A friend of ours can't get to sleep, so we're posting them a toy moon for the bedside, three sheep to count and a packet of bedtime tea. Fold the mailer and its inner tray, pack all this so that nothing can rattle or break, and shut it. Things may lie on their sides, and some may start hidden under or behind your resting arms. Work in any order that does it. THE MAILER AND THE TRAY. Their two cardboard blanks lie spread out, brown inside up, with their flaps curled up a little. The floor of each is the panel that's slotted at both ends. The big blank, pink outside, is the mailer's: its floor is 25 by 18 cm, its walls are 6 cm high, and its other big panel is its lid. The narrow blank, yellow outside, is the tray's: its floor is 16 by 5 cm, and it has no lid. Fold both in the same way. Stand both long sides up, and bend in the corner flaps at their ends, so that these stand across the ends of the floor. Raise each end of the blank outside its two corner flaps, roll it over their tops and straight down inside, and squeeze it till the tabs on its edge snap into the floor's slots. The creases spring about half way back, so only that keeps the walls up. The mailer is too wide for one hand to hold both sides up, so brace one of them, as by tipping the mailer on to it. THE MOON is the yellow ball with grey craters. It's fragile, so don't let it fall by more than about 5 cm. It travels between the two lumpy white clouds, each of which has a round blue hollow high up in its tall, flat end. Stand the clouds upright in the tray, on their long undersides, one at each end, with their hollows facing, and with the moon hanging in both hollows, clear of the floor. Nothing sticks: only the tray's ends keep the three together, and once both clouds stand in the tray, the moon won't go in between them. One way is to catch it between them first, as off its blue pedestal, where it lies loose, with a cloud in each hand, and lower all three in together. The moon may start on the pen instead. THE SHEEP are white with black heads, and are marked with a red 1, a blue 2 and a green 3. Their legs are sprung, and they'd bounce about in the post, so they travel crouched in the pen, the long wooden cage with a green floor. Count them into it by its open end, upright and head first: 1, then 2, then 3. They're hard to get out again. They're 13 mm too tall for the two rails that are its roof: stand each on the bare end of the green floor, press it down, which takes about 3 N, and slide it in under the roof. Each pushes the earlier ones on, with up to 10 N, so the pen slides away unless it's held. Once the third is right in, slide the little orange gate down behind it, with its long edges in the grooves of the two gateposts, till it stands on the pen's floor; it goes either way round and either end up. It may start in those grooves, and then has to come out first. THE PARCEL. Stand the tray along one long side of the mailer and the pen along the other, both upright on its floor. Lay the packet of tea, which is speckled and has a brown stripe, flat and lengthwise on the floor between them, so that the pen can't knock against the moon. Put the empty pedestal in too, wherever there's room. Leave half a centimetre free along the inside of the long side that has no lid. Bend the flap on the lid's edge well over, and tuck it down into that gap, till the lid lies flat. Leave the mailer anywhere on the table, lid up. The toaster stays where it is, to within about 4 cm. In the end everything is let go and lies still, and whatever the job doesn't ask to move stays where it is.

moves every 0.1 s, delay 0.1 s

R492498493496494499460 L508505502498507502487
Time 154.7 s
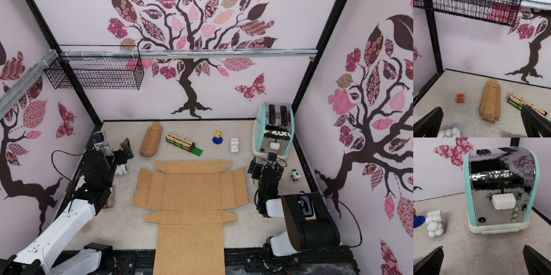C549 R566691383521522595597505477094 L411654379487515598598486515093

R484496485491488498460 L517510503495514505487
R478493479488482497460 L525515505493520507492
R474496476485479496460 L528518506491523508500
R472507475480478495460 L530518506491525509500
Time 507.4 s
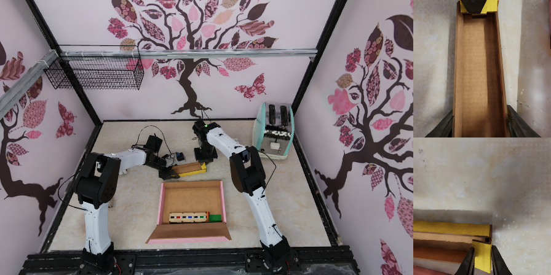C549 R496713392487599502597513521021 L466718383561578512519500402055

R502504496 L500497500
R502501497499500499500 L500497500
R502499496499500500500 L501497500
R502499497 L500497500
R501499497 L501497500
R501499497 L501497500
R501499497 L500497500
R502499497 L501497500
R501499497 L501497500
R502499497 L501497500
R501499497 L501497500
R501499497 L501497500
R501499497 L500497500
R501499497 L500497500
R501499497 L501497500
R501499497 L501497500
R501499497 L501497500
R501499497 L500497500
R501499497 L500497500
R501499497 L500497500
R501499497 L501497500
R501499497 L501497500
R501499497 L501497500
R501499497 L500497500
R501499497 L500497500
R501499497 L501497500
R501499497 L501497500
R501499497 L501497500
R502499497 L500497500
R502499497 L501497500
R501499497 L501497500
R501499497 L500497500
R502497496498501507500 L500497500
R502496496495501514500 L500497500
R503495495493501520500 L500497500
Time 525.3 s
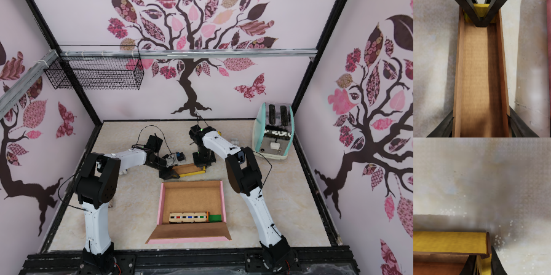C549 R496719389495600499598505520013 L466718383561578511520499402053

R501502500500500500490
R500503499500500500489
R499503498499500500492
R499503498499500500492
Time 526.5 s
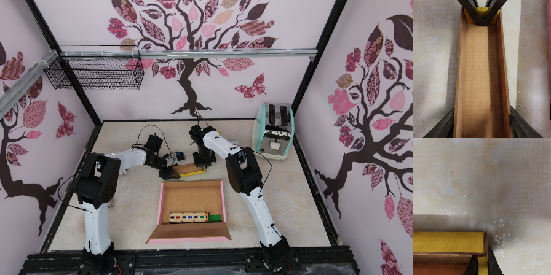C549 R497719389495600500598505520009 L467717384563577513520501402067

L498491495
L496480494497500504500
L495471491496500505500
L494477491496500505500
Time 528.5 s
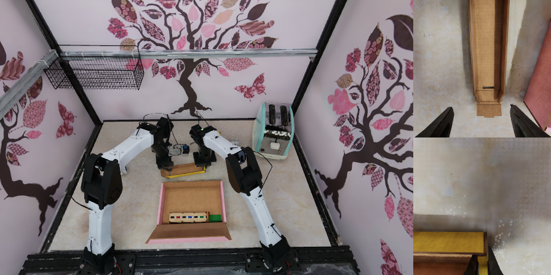C549 R497719389495600499598505520009 L457701384515599508518505402068

L483518485491498512500
L484518485492498511500
L485517486492498510500
L485517485492498510500
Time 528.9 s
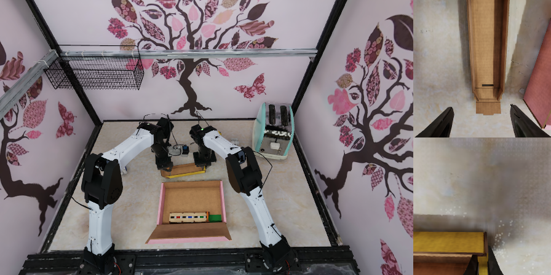C549 R497719389495600499598505520009 L456701383513599508518505402068

L485517485492498510500
L485517485492498510500
L485517485492498510500
L485517485492498510500
L487517486492498509500
L490514488493499507500
L493509491495499505500
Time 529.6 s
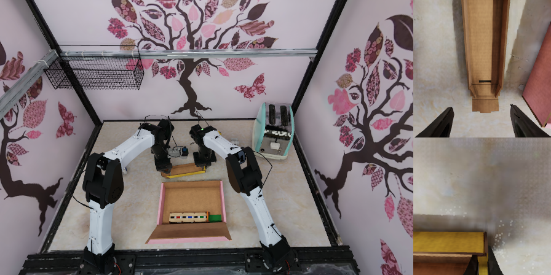C549 R497719389495600499598505520009 L454704382508600503520502402068

L496505493497500503500
L497503495
L498503495
L498503495
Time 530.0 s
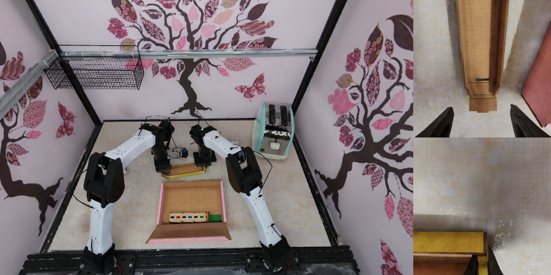C549 R497719389495600499598505520009 L453704381506600502520501402068

L498503495
L498503495
L498503495
L498503496
L499502497
L499501498
L500501499
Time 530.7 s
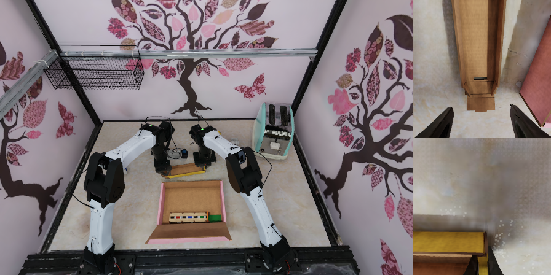C549 R497719389495600499598505520009 L453705380505600501520500402068

hold
L498509501
L497515502
L496517503
L498516506
L500513508
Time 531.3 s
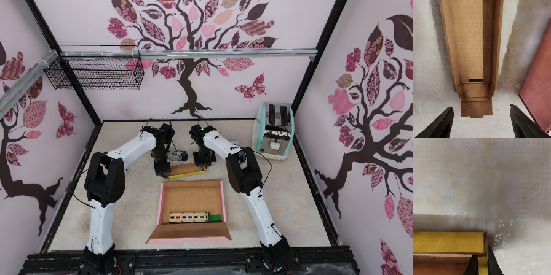C549 R497719389495600499598505520009 L452709379504600498520498402068

L501511508503501499500
L501508507503501499500
L501508506
L500509506
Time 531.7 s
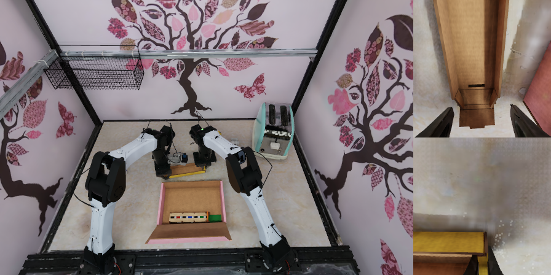C549 R497719389495600499598505520009 L452712379504600499520498402068

L500510506
L500511506
L500508507
L500505506
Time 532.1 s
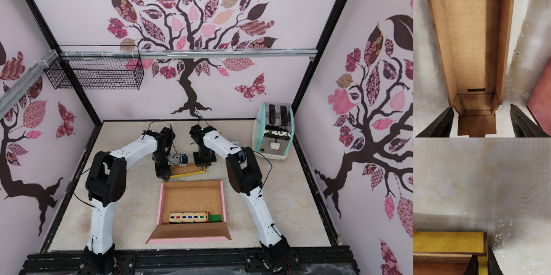C549 R497719389495600499598505520009 L452714379504600499520499402068

L500502506
L500502505
L500502505
L500502505
L500502504
L499502504
L499501504
L499501505
L500501505
L500501505
L500501505
L500501505
L500501505
L500501504
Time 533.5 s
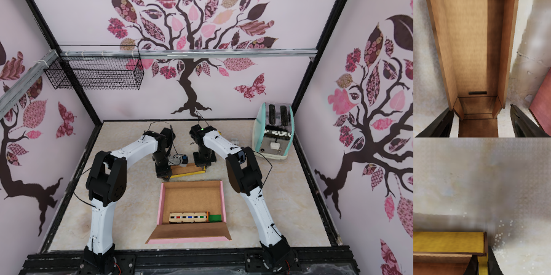C549 R497719389495600499598505520009 L453715380504600500520499402068

L500500503
L500500502
hold
hold
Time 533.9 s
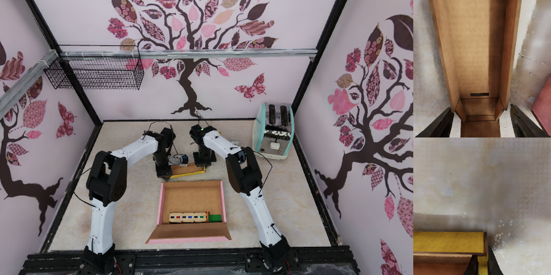C549 R497719389495600499598505520009 L453715380505600501519500402068

L499500501500500500460
L499500501500500500460
L499500501500500500460
L501500500500500499464
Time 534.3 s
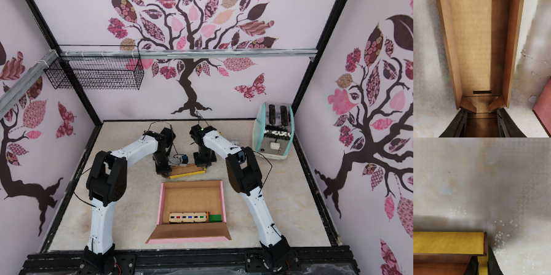C549 R497719389495600499598505520009 L452715380504600501519501402024

L501499500499500499477
L501500500499500499494
hold
L501498500
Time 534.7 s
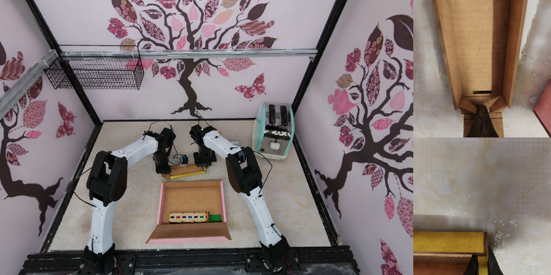C549 R497719389495600499598505520009 L452716380504600501519500402000

L501497501
L501497501
L501497501
L501497500
L501497501
L501485500
L501474500
L501471500500498497500
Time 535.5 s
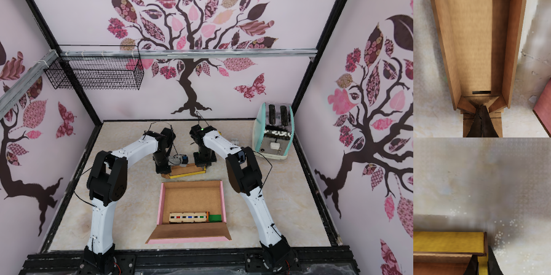C549 R497719389495600499598505520009 L452714381504600501519500402000

L500473499499495496500
L498479496497488493500
L497479497497482490500
L497480498498477487500
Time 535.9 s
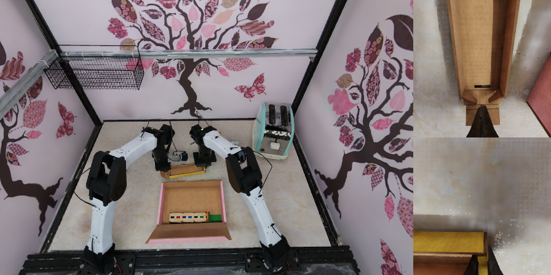C549 R497719389494600499598506520009 L452711381507600498525497403000

L498479498498475486500
L498480497499474485500
L499482499499474484500
L500484500499474484500
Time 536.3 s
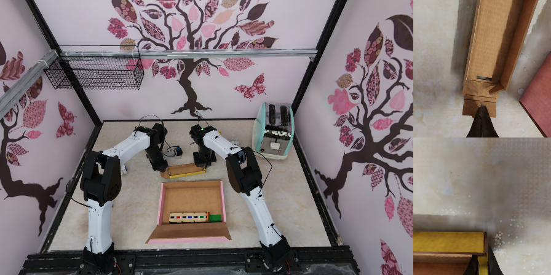C549 R497719389494600499598506520009 L449709379517599497547489412000

L501484502500474484500
L502484503500474484500
L503483503501474484500
L503483505501474484500
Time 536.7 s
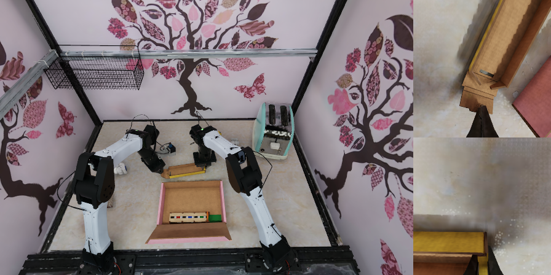C549 R497719389494600499598506520009 L447710378528596498565480427000

L502483505501474484500
L502483506501474484500
L501483507501474484500
L501482507501474484500
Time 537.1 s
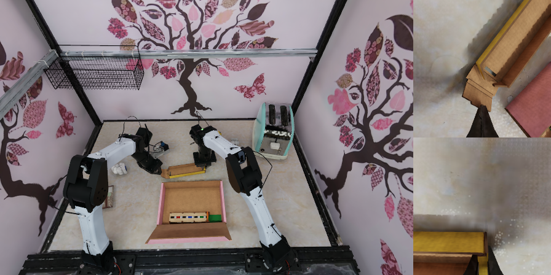C549 R497719389494600499598506520009 L445710377539592504580468448000

L501482508502474483500
L501482508502474483500
L500482508502474484500
L500482510502474484500
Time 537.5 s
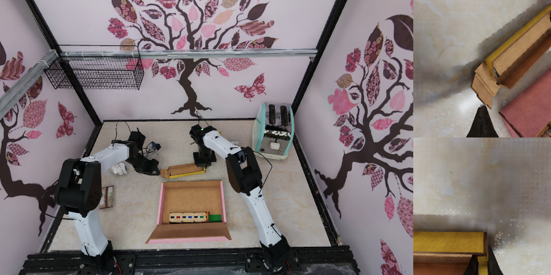C549 R497719389494600499598506520009 L444710377546588511585459468000

L499483510502474484500
L499484510502474484500
L499484511503474484500
L499485512503474484500
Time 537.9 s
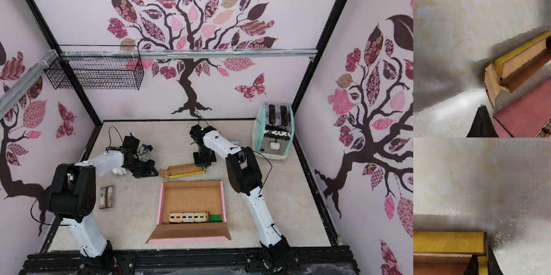C549 R497719389494600499598506520009 L442711376552583521585448495000

L500485513503474484500
L500486514504478484500
L501486514505481484500
L501489514507487483500
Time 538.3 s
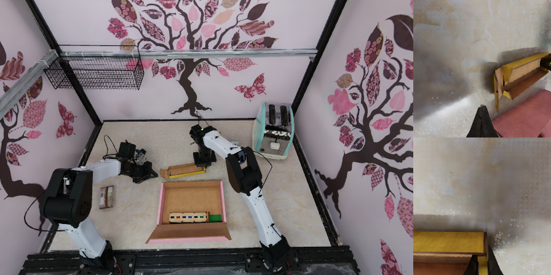C549 R497719389494600499598506520009 L441713376555578530579440513000

L502490513508492484500
L503489513509496487500
L504490512509499489500
L504494509507500490500
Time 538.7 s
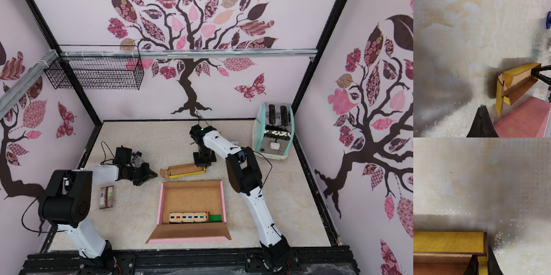C549 R497719389494600499598506520009 L441713378561571536571431516000

L503499506505500491500
L502501505505500492500
L503501505505500492500
L502498505505500493500
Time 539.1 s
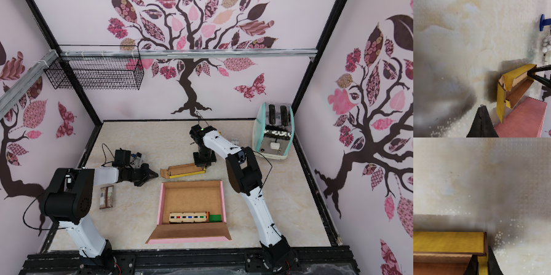C549 R497719389494600499598506520009 L441717378565566537566426515000

L502494505505500494500
L502492505505500496500
L502491505504500497500
L501493504503500497500
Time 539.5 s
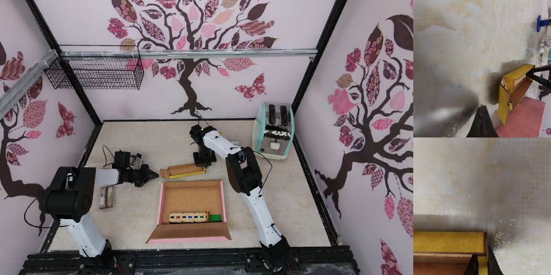C549 R497719389494600499598506520009 L441717378566564538565425514000

L501493503503500497500
L501493503503500497500
L501493503503500497500
L501493503503500497500
L501494503503500498500
L501494503503500498500
L501494503503500498500
L501494503503500498500
L501494503503500498500
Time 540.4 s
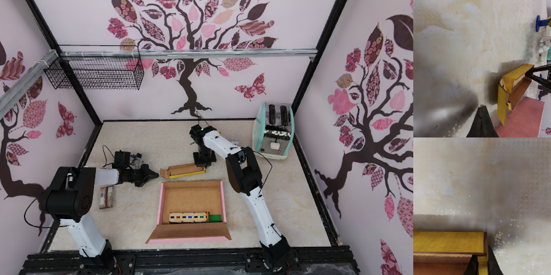C549 R497719389494600499598506520009 L442716378567564538564425513000

L501494503502500498500
L500495502
L500496501
L499496501
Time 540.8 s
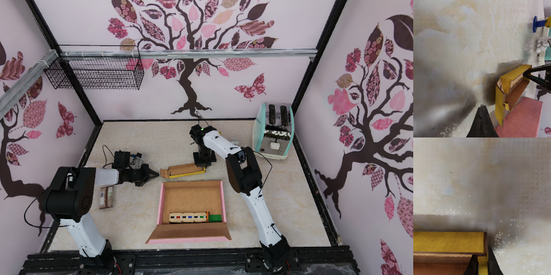C549 R497719389494600499598506520009 L442716379567563539563424513000

L499497501
L500497501
L500497501
L500497501
L500497501
L500497501
L500497501
L500497501
L503494501501499499500
L506491502501498499500
L510491502
L513491503502498500500
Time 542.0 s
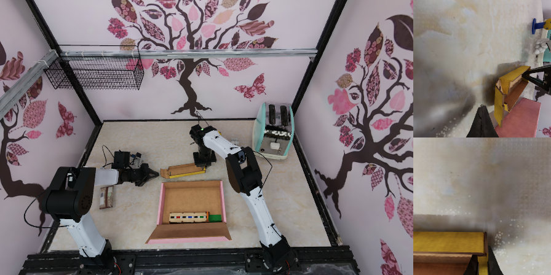C549 R497719389494600499598506520009 L443715379568562540562423515000

L516492504503498501500
L516493505503498501500
L513492507503498502500
L510492507503498502500
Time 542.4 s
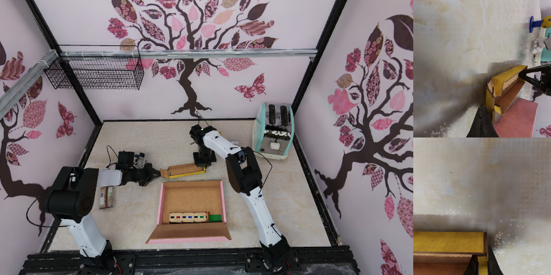C549 R497719389494600499598506520009 L447715379569561539561422515000

L509492507503498502500
L510490508503498502500
L511489508503499502500
L511488509504499501500
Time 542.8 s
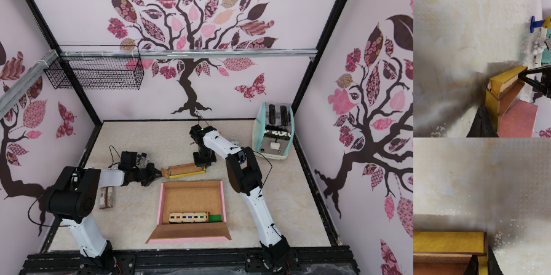C549 R497719389494600499598506520009 L449715379568562539562423517000

L509487510504499501500
L507487510505499501500
L506487510505500501500
L505487510505500501500
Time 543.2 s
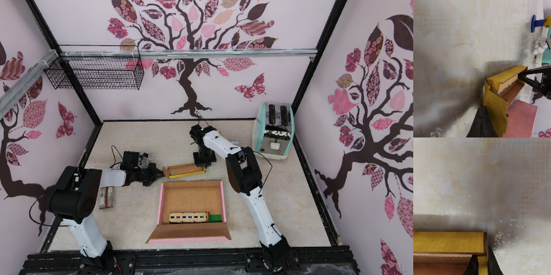C549 R497719389494600499598506520009 L451715379567563539561423518000

L504487510505500501500
L504488510505500501500
L504488509505500501500
L504488509505500501500
L504488509505500501500
L504488509505500501500
L504488509505500501500
L504489508505500501500
L502490507504500501500
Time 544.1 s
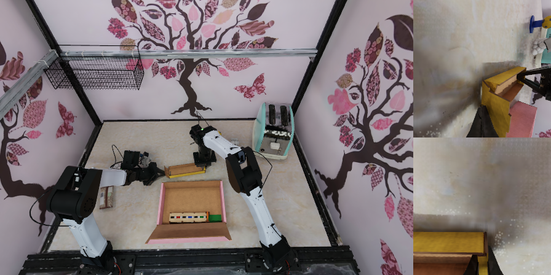C549 R497719389494600499598506519009 L451714380567563540562424517000

L502491506504500500500
L502491505503500500500
L502491505503500500500
L502491505503500500500
L502491505503500500500
